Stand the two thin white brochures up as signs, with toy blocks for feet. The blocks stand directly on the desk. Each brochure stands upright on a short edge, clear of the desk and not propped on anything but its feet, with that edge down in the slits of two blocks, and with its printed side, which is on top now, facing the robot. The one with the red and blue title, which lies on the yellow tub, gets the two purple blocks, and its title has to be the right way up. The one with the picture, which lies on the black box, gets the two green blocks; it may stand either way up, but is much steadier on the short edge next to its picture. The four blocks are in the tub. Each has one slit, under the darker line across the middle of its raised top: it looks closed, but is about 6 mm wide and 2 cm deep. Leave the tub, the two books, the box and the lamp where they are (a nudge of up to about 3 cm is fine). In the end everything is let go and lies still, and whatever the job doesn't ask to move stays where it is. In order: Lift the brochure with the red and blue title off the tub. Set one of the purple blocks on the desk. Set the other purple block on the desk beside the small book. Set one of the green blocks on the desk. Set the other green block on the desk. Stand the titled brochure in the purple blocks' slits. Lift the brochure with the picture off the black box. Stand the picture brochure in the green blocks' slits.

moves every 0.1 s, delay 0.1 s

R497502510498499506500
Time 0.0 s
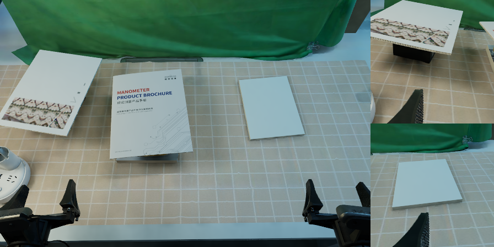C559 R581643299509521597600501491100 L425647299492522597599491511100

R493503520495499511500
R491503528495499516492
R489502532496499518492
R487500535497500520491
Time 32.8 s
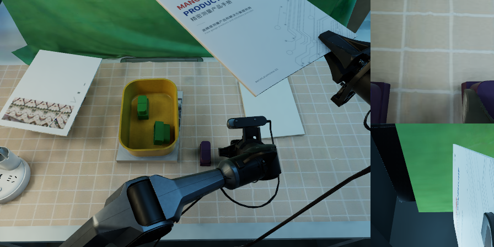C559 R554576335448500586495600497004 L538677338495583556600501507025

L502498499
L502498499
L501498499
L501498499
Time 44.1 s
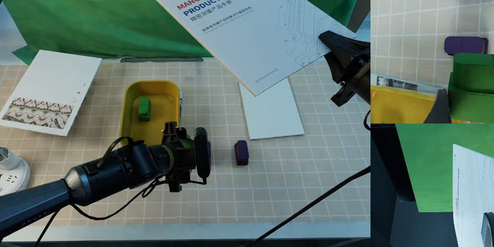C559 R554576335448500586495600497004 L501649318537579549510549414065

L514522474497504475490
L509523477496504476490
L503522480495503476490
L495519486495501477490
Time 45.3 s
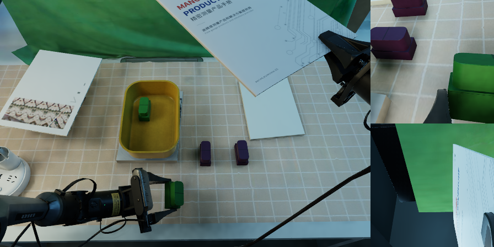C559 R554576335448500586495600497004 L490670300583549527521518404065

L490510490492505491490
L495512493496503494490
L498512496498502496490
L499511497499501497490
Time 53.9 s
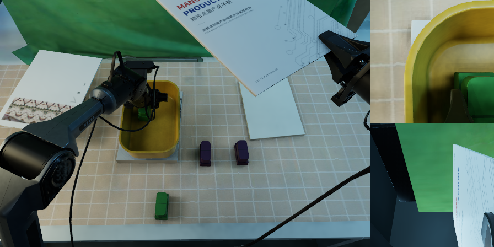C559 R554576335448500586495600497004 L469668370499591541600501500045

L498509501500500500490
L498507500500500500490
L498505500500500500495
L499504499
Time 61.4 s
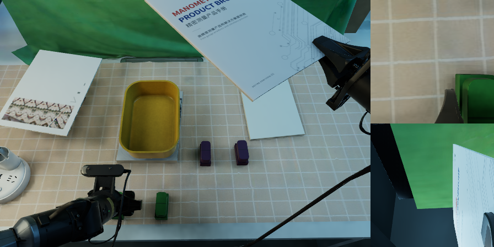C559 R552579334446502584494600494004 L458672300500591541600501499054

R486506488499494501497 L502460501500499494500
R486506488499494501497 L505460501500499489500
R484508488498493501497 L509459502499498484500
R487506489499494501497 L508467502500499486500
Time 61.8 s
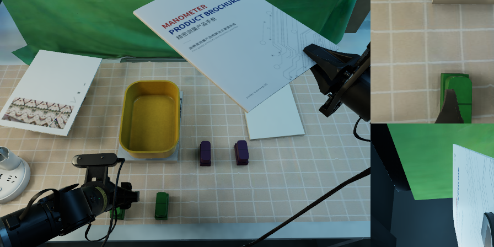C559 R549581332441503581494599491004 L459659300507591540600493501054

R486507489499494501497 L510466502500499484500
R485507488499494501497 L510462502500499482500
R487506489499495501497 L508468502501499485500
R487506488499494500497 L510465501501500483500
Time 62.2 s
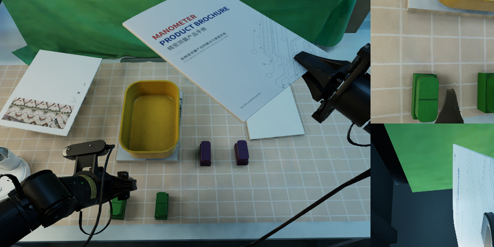C559 R545583330437504578493599489004 L463648301522590539597475503054

R486507488499494500497 L511461502501499482500
R488506489499494501497 L509467502501499485500
R487507488499494501497 L511464502501499483500
R486508487499493501497 L511461502501499481500
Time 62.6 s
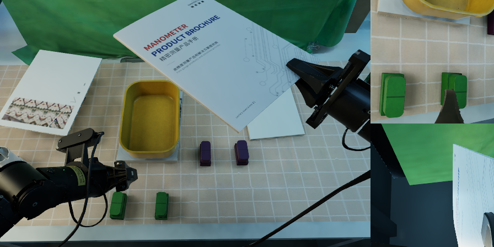C559 R543585328434505575493599487004 L467639301537585538591458504054

R487506489499494500497 L509467501502500485500
R491503491500496500497 L510464501502500483500
R494501493 L510460501502499481500
R496501494 L508466501502500485500
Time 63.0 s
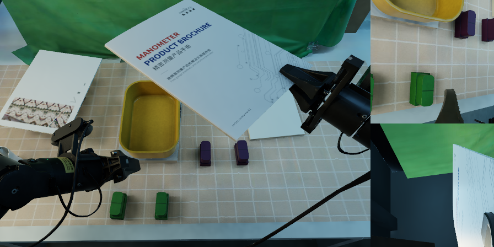C559 R540586326431505572493599486004 L470629302551577538582443506054

R496502495 L509463501502500483495
R496502495 L509459501502500481495
R497501496 L510453502502500477500
R498500497 L512450502502500476500
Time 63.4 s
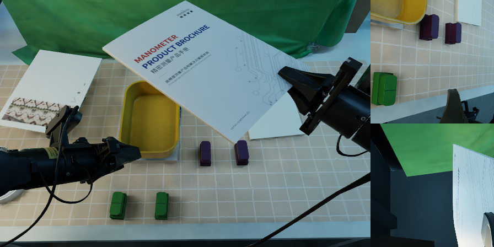C559 R539587326431505572493599485004 L474619304565566538569428508050

L511449502503500475500
L510450502502500475500
L509452504502501475500
L508454504502501476500
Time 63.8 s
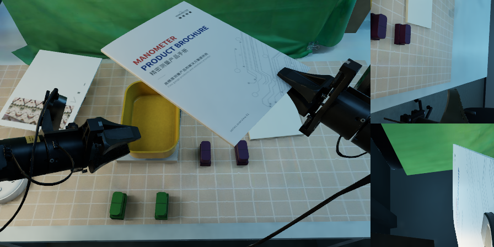C559 R539587325430505572493599486004 L477604305580545539546412509050

L505467502503501484500
L504471504502501485500
L503473505502501486500
L503473506502501485500
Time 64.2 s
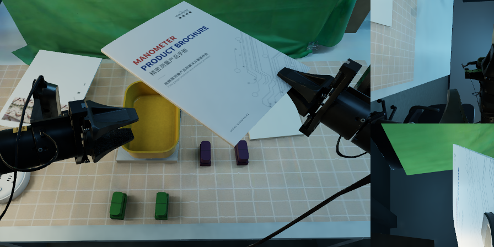C559 R539587325430505572493599486004 L479593307588528539527404508050

L502479503502501490500
L501483504502501491500
L500485504502501492500
L500485505502501492500
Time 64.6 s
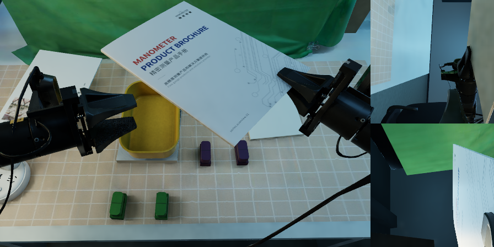C559 R539587325430505572493599486004 L480588309591517539515402508050

L500486504502501493500
L500487504502501493500
L500487503502501494500
L500487503503501494500
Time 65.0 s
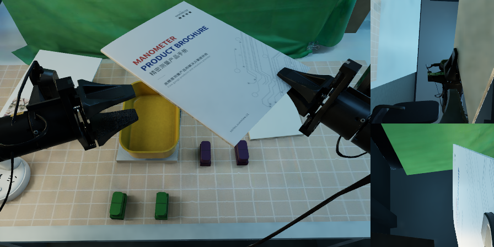C559 R539587325430505571493599486004 L480585311592511538508401509050

L500489502503500495500
L500491500503500497500
L499494500
L499495500
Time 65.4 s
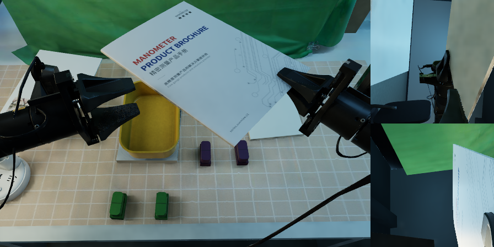C559 R539587325430505571493599486004 L481584312593507537504400509050

L499495500
L499495500
L499496500
L499497499
L499498499
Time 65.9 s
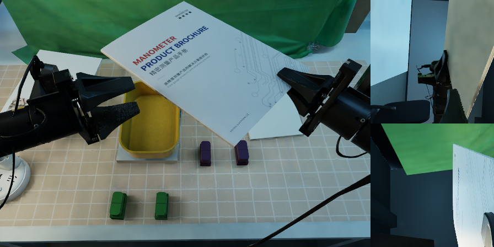C559 R539587325430505571493599486004 L481583312593506537503400508050

hold
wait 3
L511499504500501500485
L519498509500502499485
L522499513500502499493
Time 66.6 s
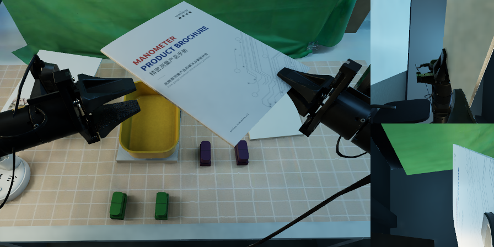C559 R539587325430505571493599486004 L482582312593505536503400507039

L515502513
L514504511498500500489
L514504508498501500489
L514503507499501500495
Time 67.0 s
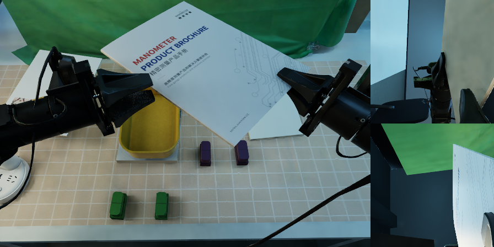C559 R539587325430505571493599486004 L487582315593505536502400507030

L512504506
L511504506
L511504506
L511503506
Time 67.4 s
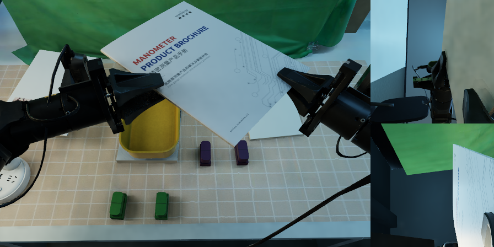C559 R539587325430505571493599486004 L491582316594504534502400507025

L510503506499501501500
L508504505
L505504504499500501492
L503504502499500501492
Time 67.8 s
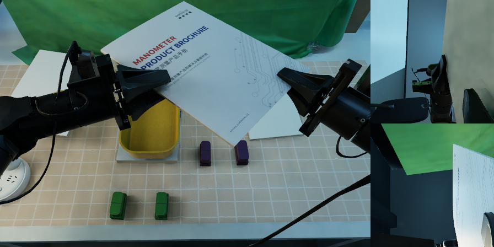C559 R539587325430505571493599486004 L493582317594504534502400507023

L502504502
L502504502
L502504502
L502503502
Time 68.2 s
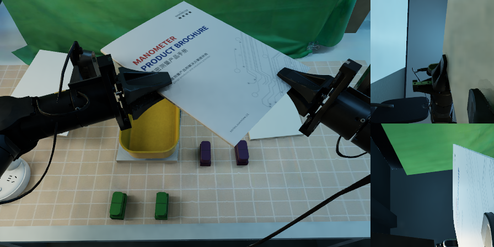C559 R539587325430505571493599486004 L494582317594505534502400507017

L502503501499500500483
L501502501499500500483
hold
hold
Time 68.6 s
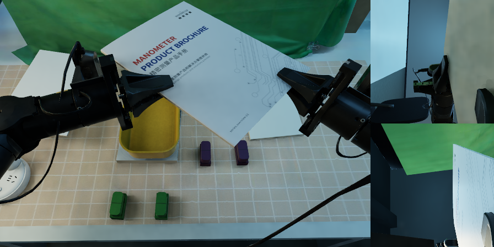C559 R539587325430505571493599486004 L494583318594505534503400507005

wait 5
R501501500500500500531 L500501500
R501501501500500500531 L500500499
R512500491500502500521
R524502482500505499500 L499496498
R526504481499505498500 L499495497
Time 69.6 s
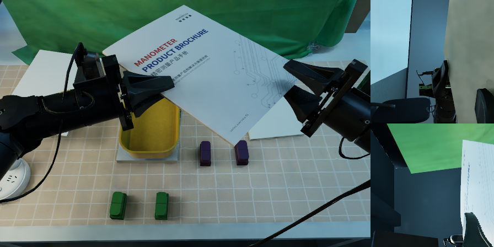C559 R541585323431503572490599487033 L494584319594506534503401509005

R525492487501508498505 L499496498
R524481493503511499505 L499496498
R521478497504511499500 L499496498
R518473503505510499507 L501500500506502502496
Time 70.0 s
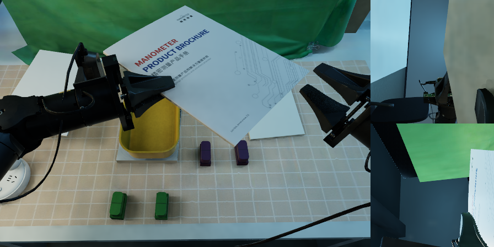C559 R548580318437499578488599491038 L494584318594506534503401510005

R516469509506510499507 L503504501510504504496
R517464513507511499500 L504507502513505505496
R516474514505510500500 L505507503509505504496
R512487510502507499500 L506509505512506505496
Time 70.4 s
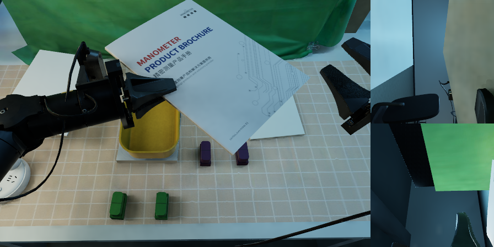C559 R551567317444491582488599502044 L495585318595507531508400499005

R509500509499504499500 L508512506515507506496
R507504509498503499500 L509514507519509508496
R507505509498503499500 L509514507520510508496
R507505509498503499500 L509514506521510508496
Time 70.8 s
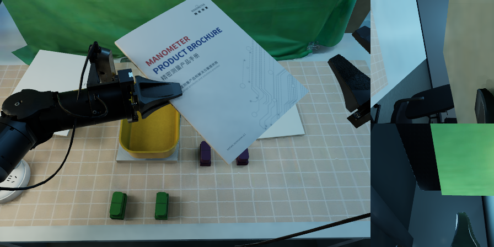C559 R552564317446489583487599505044 L498590320596510525515403482005

R507505509498503499500 L509515506521510509496
R506505508499503499500 L509516506521510509496
R504504505 L508517506521510509496
R502502503 L508517506521510508496
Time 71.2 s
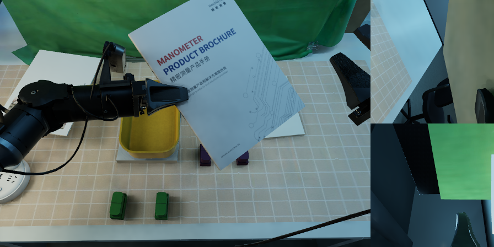C559 R554565319448490585487599504044 L500596322597515518522412459005

R500502501 L508517506520510508496
L509517506520511508496
L509517505520511508496
L510518504520511508496
